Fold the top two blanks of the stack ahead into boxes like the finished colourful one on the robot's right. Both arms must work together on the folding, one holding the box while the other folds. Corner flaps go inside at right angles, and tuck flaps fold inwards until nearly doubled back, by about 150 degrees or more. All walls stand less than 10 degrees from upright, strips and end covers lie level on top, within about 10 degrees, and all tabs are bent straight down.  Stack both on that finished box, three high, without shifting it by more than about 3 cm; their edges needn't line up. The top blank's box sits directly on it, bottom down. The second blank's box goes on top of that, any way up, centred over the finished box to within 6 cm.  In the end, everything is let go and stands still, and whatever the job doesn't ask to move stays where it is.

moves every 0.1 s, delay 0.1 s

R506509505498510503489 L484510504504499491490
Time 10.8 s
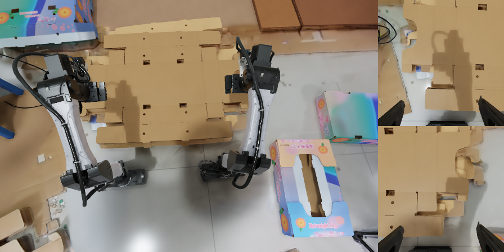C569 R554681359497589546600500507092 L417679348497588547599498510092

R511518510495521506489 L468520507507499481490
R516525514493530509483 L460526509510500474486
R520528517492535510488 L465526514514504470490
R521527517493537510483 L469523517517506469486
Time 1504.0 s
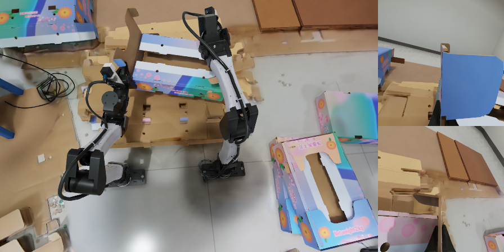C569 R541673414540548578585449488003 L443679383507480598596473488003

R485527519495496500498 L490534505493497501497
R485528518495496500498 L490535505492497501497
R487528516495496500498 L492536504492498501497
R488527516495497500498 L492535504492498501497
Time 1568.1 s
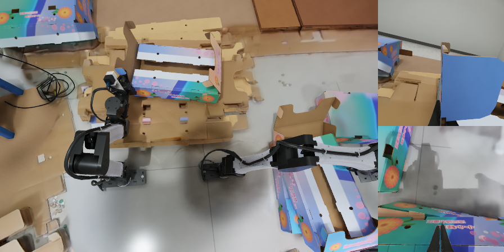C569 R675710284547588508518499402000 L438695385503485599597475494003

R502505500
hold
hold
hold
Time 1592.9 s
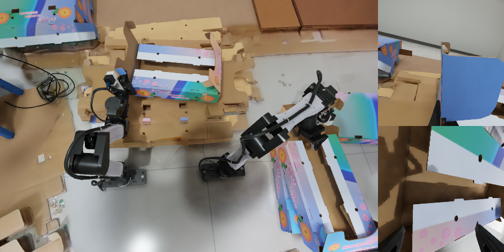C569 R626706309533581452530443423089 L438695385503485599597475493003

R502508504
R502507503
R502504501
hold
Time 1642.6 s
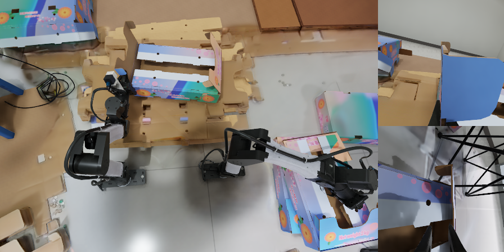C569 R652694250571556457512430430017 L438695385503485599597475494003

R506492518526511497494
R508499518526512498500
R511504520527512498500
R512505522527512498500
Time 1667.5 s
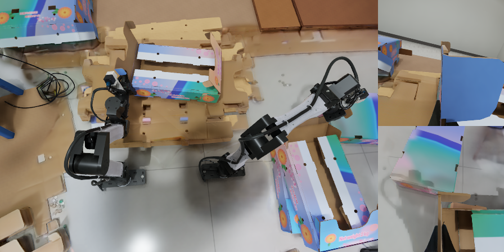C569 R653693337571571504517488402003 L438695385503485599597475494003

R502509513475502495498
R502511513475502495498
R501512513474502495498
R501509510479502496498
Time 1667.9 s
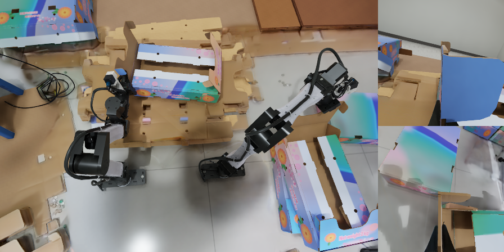C569 R653696343573567488516466408003 L438695385503485599597475494003

R502506505484502497498
R502503502488502497498
R502503502489501498498
R502504501491501498498
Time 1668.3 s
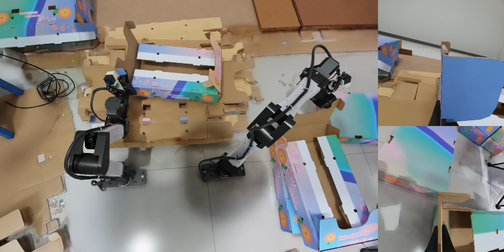C569 R652698346575563479515454413003 L438695385503485599597475494003

R503504500493501499498
R503503499494501499498
R503503499494501499498
R503503499494501499514
R503503499494501499505
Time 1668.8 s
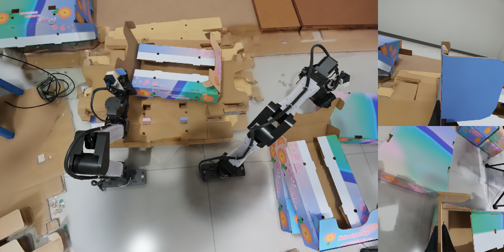C569 R652698346575562478515451414004 L438695385503485599597475494003

R502503499495501500500
R501502499
hold
hold
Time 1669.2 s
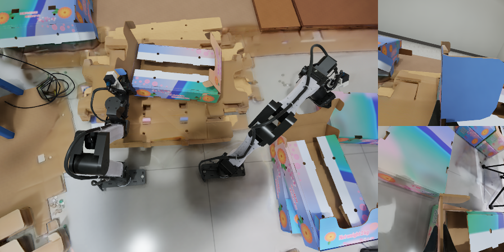C569 R653698346575561475514448416005 L438695385503485599597475494003

hold
R500501499500500500505
R500501499500500500505
hold
hold
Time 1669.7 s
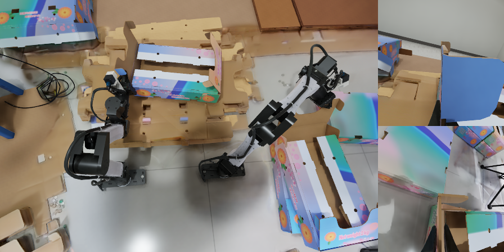C569 R653698346576560474513447416008 L438695385503485599597475494003

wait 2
R499502500501500500510
R499502500501500500510
R499502500500500500505
hold
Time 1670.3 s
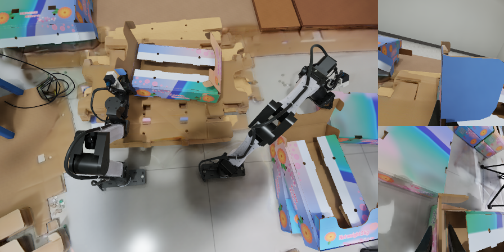C569 R653698346576560474513447416018 L438695385503485599597475494003

hold
hold
R499499500501500500510
R500499500501500500510
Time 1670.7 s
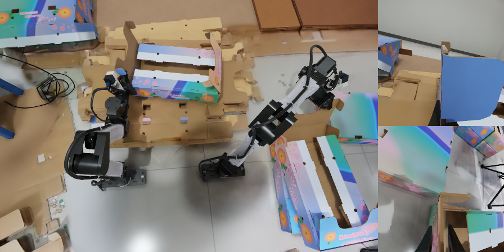C569 R653699346575560474514447417020 L438695385503485599597475494003

R500498500501500500505
hold
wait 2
R492492503
R484486505
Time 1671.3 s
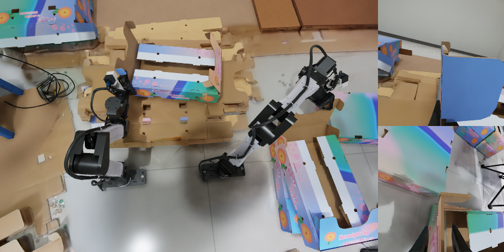C569 R653699346575561474514447417027 L438695385503485599597475494003

R479479508
R478470511503500496500
R479464509504501494500
R479463507504502494500
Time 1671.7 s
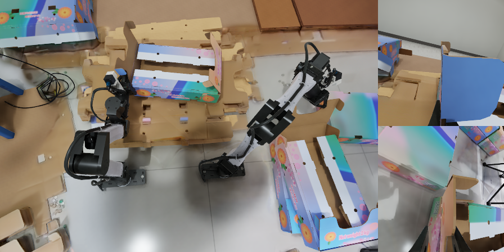C569 R646698348573563473519445419027 L438695385503485599597475494003

R487468504505503494500
R495475501505503494500
R499482498504503495500
R499484497503502495500
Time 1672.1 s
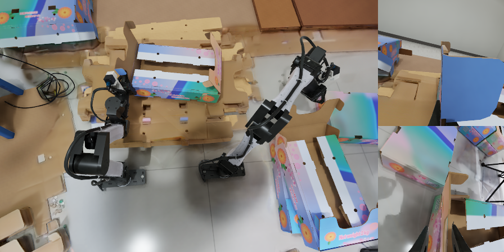C569 R642694350573563474517446418027 L438695385503485599597475494003

R499484498502502496500
R499485497502502496500
R500486499502501496500
R500491500501500497500
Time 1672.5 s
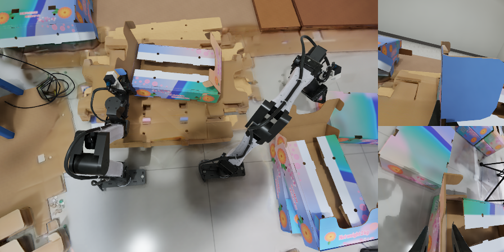C569 R642692350574562474515446417027 L438695385503485599597475494003

R500495501
R500498501
hold
hold
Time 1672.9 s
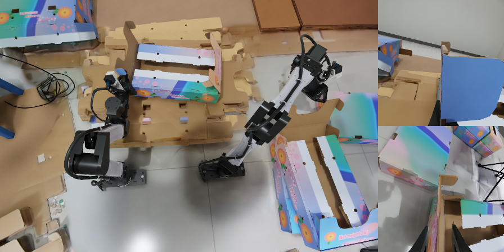C569 R641690349575560474514446417027 L438695385503485599597475494003

R497495494500500502500
R493490486500500504500
R488485474499502506507
R485483467500503508507
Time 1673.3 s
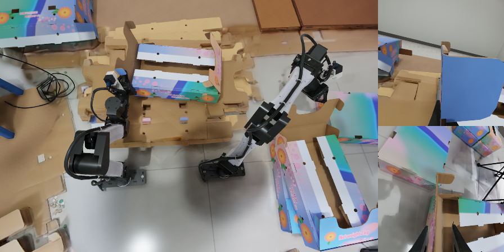C569 R640688347574561473515446417029 L438695385503485599597475494003

R488486469500503507500
R490490467502504507509
R489494465502505507509
R490497467501505507500
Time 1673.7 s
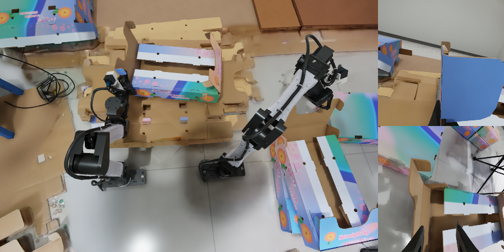C569 R635681337570565470515446417040 L438695385503485599597475494003

R488500466500504508510
R487505464499504509510
R487509466499503509500
R484516465497503511512
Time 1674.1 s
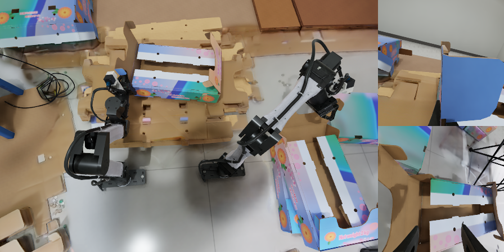C569 R632677325566567467511448415052 L438695385503485599597475494003

R481522464495502514512
R483524468495502514506
R484534474495502516518
R484544478494503519518
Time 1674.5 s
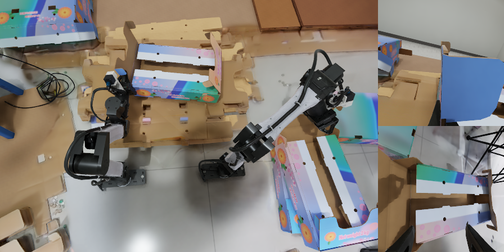C569 R627678314560571463511447416068 L438695385503485599597475494003

R487543483494502518508
R492543491496503517511
R495541495496503515511
R497541497496504515506
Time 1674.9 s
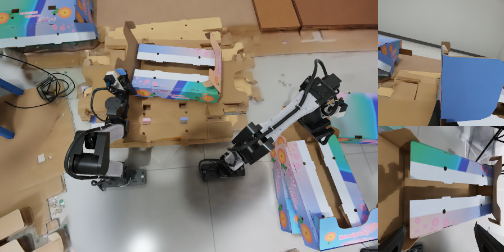C569 R624687309550576459515445418088 L438695385503485599597475494003

R499541499496504514500
R499539499497505513500
R500535498497504511500
R501531498498504510500
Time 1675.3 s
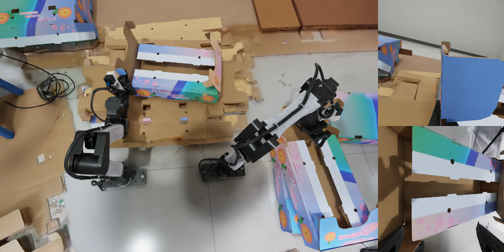C569 R623694309544578456517444419091 L438695385503485599597475494003

R501529499498504509500
R501529499497504509500
R501529499497503509500
R502529499497503509500
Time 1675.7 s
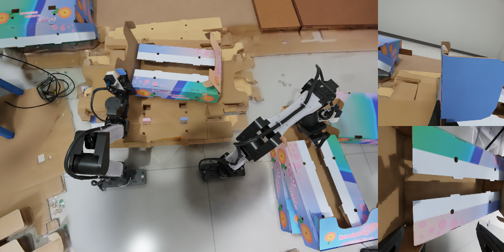C569 R624697309541579454517444419091 L438695385503485599597475494003

R501526498497503508500
R499523497498503508500
R498521497498502507500
R498520497498502507500
